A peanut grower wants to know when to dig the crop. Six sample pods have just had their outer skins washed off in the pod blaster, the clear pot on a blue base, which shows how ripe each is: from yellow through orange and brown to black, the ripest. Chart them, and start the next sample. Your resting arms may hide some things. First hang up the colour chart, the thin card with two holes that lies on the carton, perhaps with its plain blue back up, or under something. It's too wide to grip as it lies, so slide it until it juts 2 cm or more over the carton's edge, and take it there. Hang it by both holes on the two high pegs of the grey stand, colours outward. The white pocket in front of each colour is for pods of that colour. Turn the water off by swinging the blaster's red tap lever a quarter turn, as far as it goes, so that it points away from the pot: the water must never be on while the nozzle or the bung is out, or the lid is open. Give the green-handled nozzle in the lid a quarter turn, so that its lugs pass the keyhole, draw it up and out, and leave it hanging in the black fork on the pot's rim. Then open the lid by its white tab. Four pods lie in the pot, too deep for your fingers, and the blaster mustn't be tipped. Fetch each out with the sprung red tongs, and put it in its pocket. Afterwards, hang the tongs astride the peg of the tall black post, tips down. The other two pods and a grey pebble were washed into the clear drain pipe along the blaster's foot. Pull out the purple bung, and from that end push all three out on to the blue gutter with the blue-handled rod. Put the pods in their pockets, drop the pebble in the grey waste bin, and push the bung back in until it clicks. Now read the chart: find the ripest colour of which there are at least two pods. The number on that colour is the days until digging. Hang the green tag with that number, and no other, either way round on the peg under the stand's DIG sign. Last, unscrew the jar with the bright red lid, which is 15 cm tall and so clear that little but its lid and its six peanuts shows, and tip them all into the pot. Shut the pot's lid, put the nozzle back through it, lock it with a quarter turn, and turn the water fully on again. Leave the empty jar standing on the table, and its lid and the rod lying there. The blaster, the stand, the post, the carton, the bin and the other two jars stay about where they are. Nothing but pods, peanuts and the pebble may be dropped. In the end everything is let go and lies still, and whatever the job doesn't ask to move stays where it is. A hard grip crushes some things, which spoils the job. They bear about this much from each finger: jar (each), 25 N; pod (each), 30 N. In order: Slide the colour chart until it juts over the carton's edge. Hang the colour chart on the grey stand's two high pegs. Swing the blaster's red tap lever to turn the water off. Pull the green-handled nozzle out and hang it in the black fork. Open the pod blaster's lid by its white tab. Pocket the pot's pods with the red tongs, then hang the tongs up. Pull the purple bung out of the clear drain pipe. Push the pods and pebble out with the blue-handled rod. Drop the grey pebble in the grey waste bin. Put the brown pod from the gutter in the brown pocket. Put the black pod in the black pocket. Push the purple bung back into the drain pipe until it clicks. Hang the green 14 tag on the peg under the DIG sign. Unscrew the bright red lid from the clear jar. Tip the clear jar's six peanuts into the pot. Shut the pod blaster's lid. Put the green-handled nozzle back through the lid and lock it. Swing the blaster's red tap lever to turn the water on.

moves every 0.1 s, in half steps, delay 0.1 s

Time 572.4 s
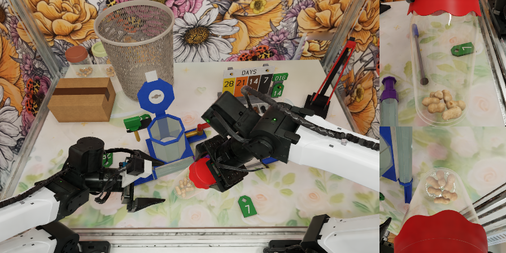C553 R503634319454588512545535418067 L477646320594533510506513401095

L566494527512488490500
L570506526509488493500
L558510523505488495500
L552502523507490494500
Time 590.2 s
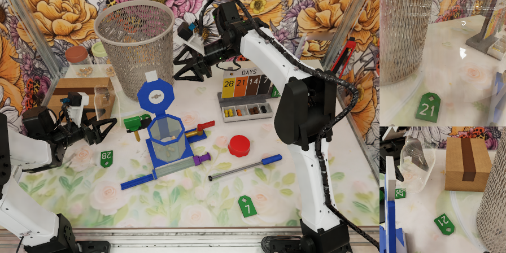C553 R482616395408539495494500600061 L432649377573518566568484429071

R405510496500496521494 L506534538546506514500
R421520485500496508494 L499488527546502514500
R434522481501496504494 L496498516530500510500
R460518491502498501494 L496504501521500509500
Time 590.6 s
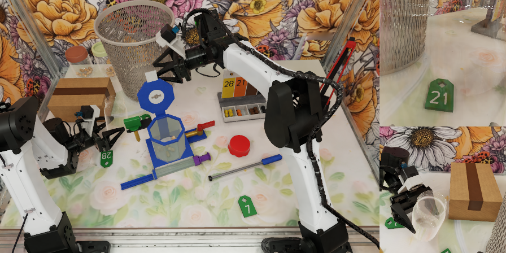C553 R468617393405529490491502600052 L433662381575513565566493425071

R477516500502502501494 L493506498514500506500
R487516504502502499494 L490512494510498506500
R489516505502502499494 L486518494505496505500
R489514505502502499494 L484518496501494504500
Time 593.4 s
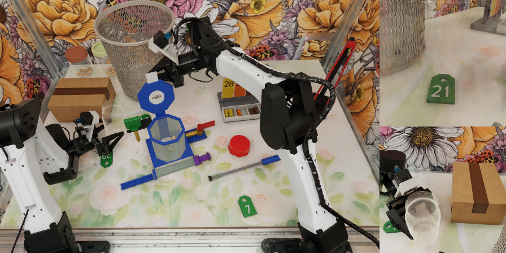C553 R465620392405530490491503600000 L431666379574512566566498425080

R525470426503498497500 L499476496508506500494
R519482436504498493500 L504466499515508500495
R515500450503496489500 L508462500517510501495
R515518450501496481500 L511460501519510501500
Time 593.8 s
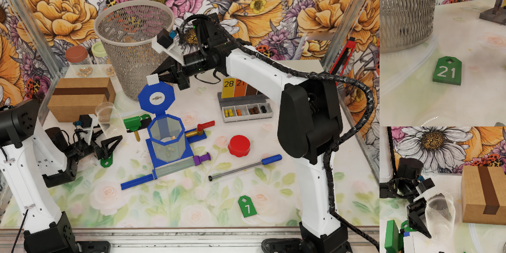C553 R469612382405531491491501600000 L429669379571516568570493429079

R521532442497498476500 L511460501519512501500
R528536423498498469500 L511458501519512501518
R535534409501498466500 L511458503519512501518
R536540407502500464500 L514462498517514501511
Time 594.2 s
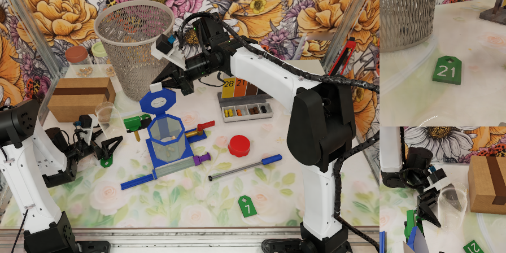C553 R472613374409540491490501600000 L429669378572516568569493428090

R535548409505502465500 L513468496515514502500
R533566418505506465500 L495470476511514501500
R531582427503508466500 L480470458506514500500
R526594439503508466500 L460472439498506499500
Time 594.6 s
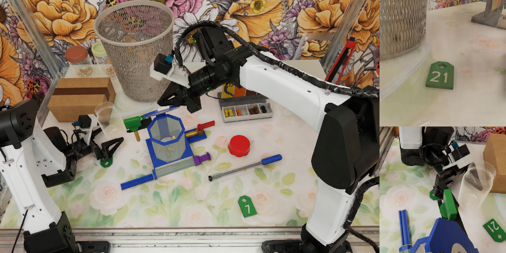C553 R476616358416554493491500600000 L429667377575513565566496425095

R523600448503508466500 L452476426489502497500
R517598464504508470500 L482478405476494503500
R513596473503508474500 L508476390467488507500
R510582483502506479500 L542474391463486510495
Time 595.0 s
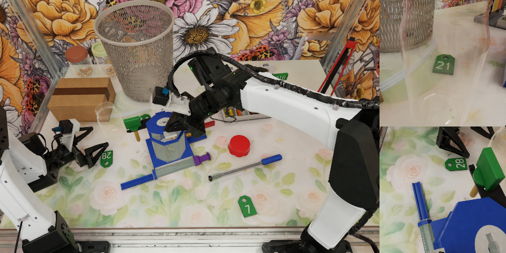C553 R480629348426567494493501600000 L421661366570517569570494429095

R507570488500504484500 L553482408464482512495
R502544493499502490500 L553502429458476512494
R501532496 L552516440453474509494
R504528493496500495500 L544522444451464512494
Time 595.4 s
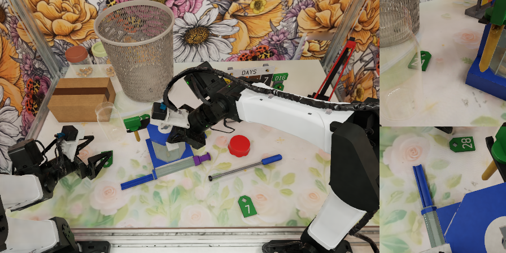C553 R481637346431572495494501600000 L429652353564529572575497434088

R507530488492500494500 L543524440450458514494
R504502484491496496505 L549510438461458515494
R500474479490490501505 L546500443471458516494
R473456506490476517516 L543492453479464512494
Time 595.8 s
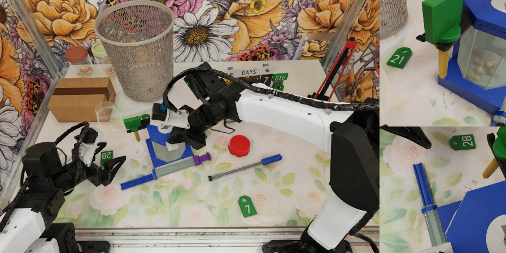C553 R481637345432573495495502600000 L443647344556539573580499440080

R443444533491464534516 L540476464488468510494
R430466555488460539522 L540460472497482505494
R436500562483462534514 L548452472502494499494
R448516552480466526518 L526460489503494497494
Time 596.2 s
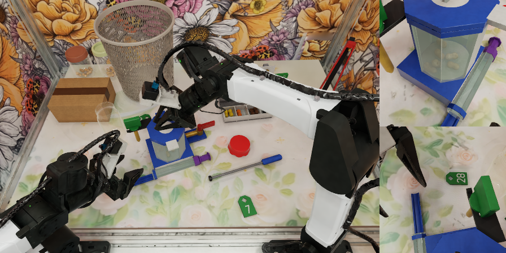C553 R472625353423562486481499598026 L456646333555548569579499438071

R452512545482468524511 L505470503503490497494
R459506541487474520512 L491478513503486497494
R468510540490482517507 L493478510505490496494
R485520521488488510500 L498476509505492495494
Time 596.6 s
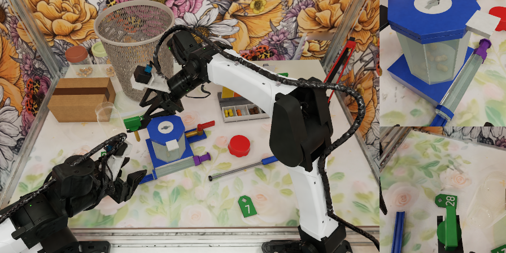C553 R463624363419553475470498595044 L459644332554548569579499439063

R496528507487492506500 L500476506505494495494
R501530498486494502500 L500478506505496495494
R502530499488494501500 L503482503503498497494
R502532501488496501500 L502490501501500498494
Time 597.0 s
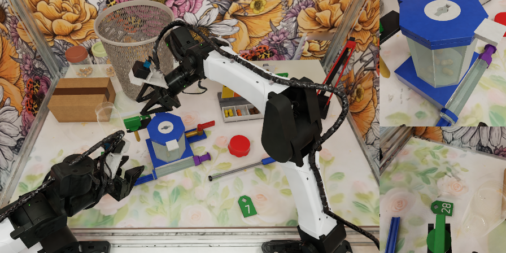C553 R461623365418550473467497594046 L458643333552547572581499442054

R502532501490496501500 L502494499501500498494
R503530503489498499500 L502498499500502500494
R502522501493498498500 L502500499500502500494
R502514499 L502502499500502500494
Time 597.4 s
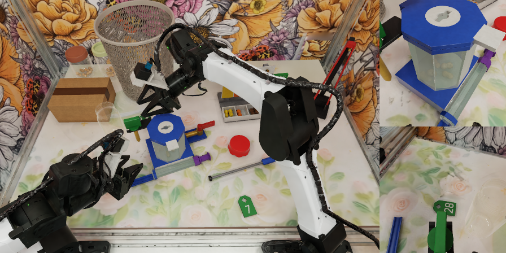C553 R461626365418549470466501594046 L458641333552546572581499442046

L501500498500502500494
R499494498 L501500498500502500494
R500494500 L502502499500502500494
R500494500 L500502500500500500494
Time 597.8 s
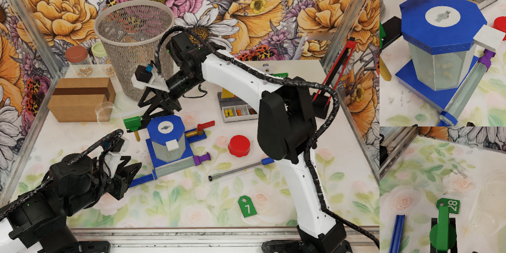C553 R461628365418549468465503594046 L458641333552546572581499442037

R500494500 L500502500500500500495
R500494500
R500494500
R500494500
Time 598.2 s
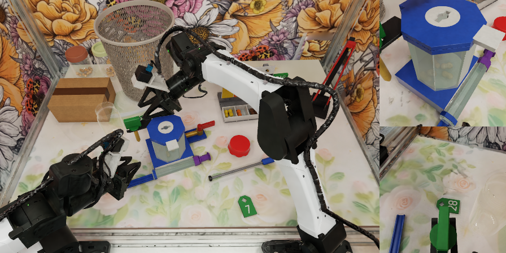C553 R461627365418549468465503594046 L458641333552546572581499442032

R500494500
R500494500
R500496500
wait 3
R478508504503506503500 L506492500512506492500
R457520508506512507500 L511482501523512485500
R451534501505512503500 L504494501525512485500
R447538490504510501500 L496508501520508488500
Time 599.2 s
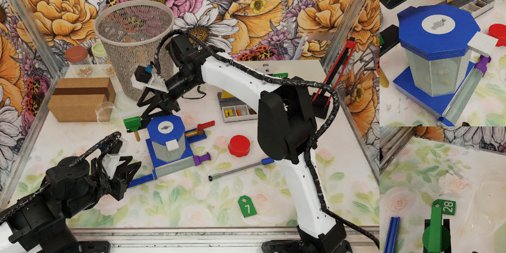C553 R460630366417548471468502595046 L459640333556539573580499440032

R450524483504506501500 L498508501512504492500
R458526485502504499500 L502504499507504496500
R475518493 L504498499
R487516497
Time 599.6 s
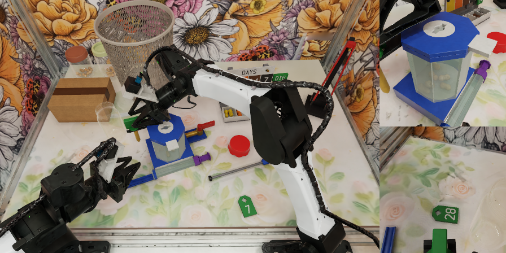C553 R453634363417547471468502595046 L458641333559532575579499438032

R496520499
R498518499 L500506500
R495512497501502496492 L500506500
R496510499501502496492
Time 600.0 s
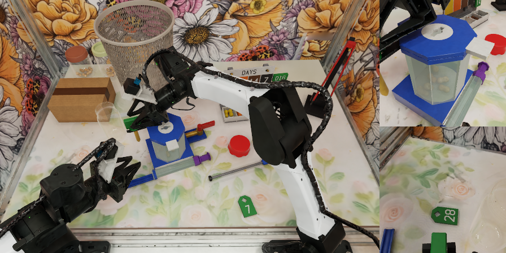C553 R452635363416547472469502595045 L458641333559531574578499438032

R496510499501502496484
R495510497501502498484
R497508497501502498484
R497506497499500498484
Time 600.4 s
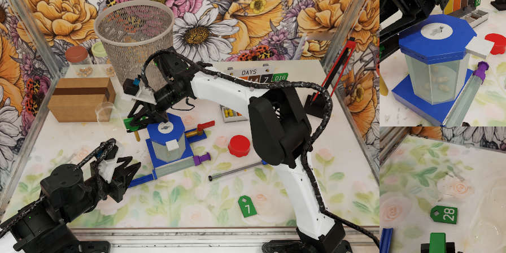C553 R452636363417548473470502595023 L458641333560531574578499438032

R500502500500500500487
R501500502500500500492
R501500502500500500495
hold
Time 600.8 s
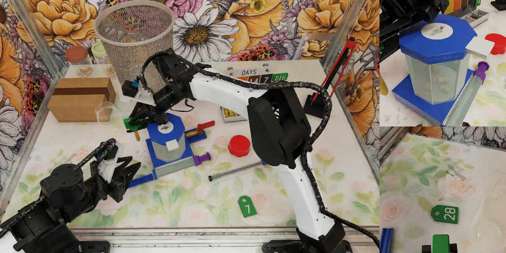C553 R452636362417549473470502595011 L458641333559531574578499438032

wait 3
R503502497498498499490
R506504492
R508498492495492497490
R512494490493488496490
R510474491492490494490
R510462491491494496490
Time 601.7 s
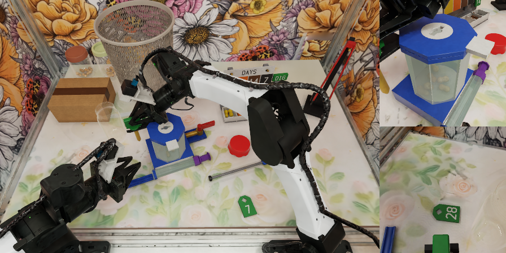C553 R452635362418550471468503595011 L458641333559531574578499438032

R510446485488494495490
R512434484488496495490
R508420485489494499490
R507418488494494502490
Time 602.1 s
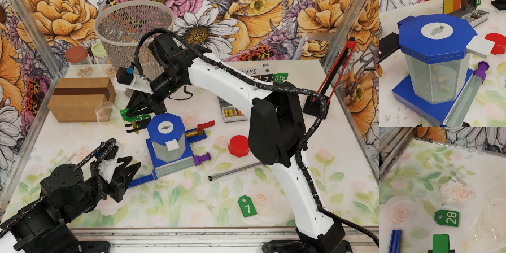C553 R452624362419551471467503595011 L458641333559531574578499438032

R523440492497492505490
R539460491500492506490
R563490486497492503490
R582488487498494507490
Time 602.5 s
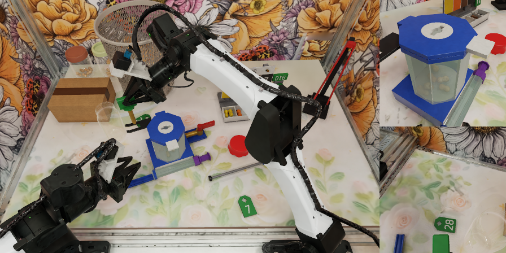C553 R454616362419551470466501594011 L458641333559531574578499438032

R595470482501494510490
R596470481502494508490
R587478484499498504490
R577486487495500504490
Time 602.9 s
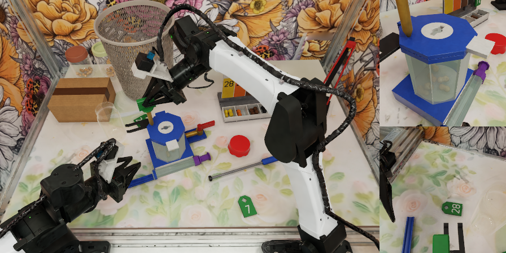C553 R467616361419551470466501594011 L458641333559531574578499438032

R547482483495498505490
R526482482497496505490
R510480483498494507490
R508480485498496507490
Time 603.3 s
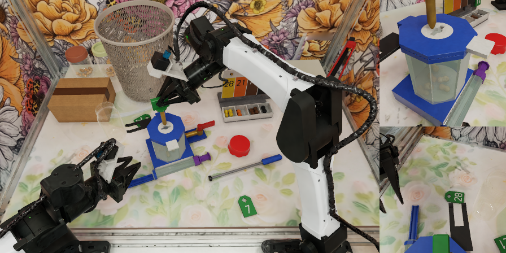C553 R474616361419551471467502594011 L458641333559531574578499438032

R508480485498496507490
R506480486498496507490
R506482484498496507490
R503482489498498507490
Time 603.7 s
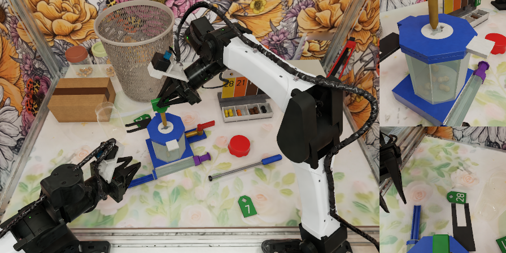C553 R474616360419551470466503594011 L458641333559531574578499438031

R502486493
R500490500
R501498504
R500502506
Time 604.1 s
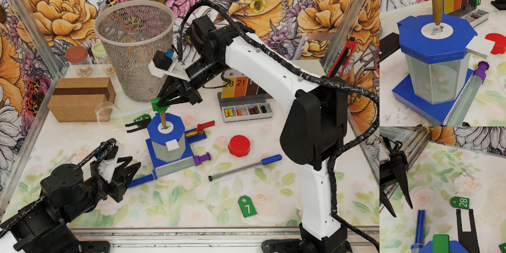C553 R475613359418548468465502594011 L458641333559531574578499438031

R499504504
R499504504
R499504502
R499502502
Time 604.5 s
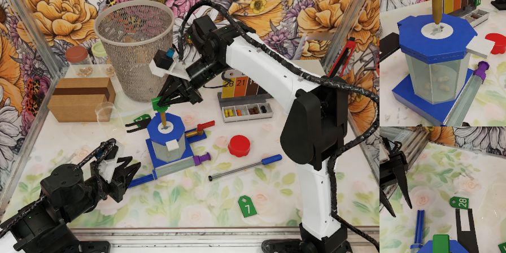C553 R475613359418548469465502594011 L458641333559531574578499438031

R499504502
hold
hold
hold
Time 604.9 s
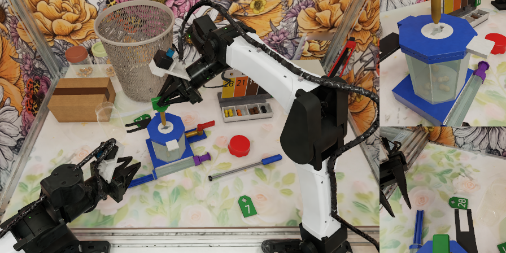C553 R475613359418548469465502594011 L458641333559531574578499438031

hold
R501504502
R503506503
R503510503497500497490
R503512503
R503516503
R502518506495500495490
R500524506495500495490
R500528506494500493490
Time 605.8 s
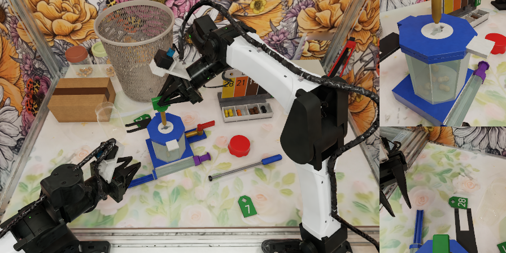C553 R475613359418548469466502594011 L458641333559531574578499438031

R498534509492500494490
R496538509492500494490
R496542509492500492490
R496544509492500492490
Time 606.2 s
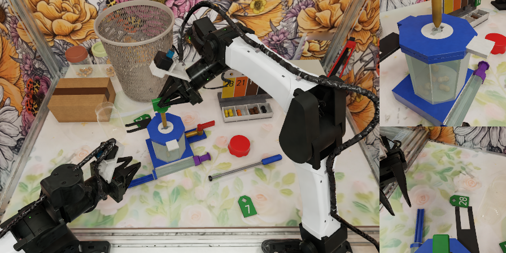C553 R475615360418548468466504594011 L458641333559531574578499438031

R498538509492500494490
R498532507492500494490
R500526506495500495490
R499524504495500495490
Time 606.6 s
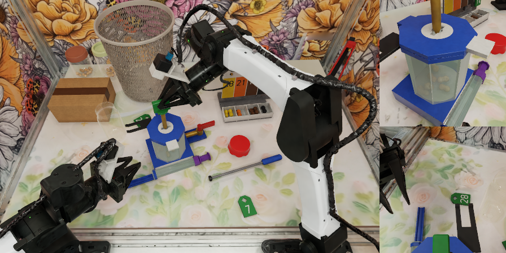C553 R475617360419549467466506594011 L458641333559531574578499438031

R499524504495500495490
R499524504495500495490
R501520504
R501512502
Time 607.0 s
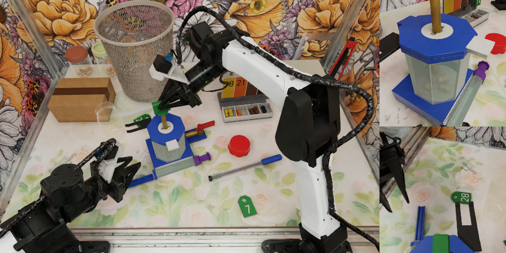C553 R475619361419549467466507594011 L458641333559531574578499438031

R500504500
hold
R500496500
R500496500
